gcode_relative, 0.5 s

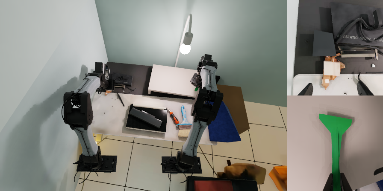R 449 -364 98, 16 -13 -98, -55 -84 2, 13. L 464 218 69, 41 -3 -91, -6 -100 1, 69. Camera -121 -34 931, 51 2 -86, 2 -100 -1

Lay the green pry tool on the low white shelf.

T1 G91 G1 X-0.1 Y0.3 Z-4.0 A0.2 B0.1 C-0.2 S0.0
T2 G91 G1 X-1.0 Y-1.2 Z-0.1 A-0.4 B0.2 C0.3 S69.6
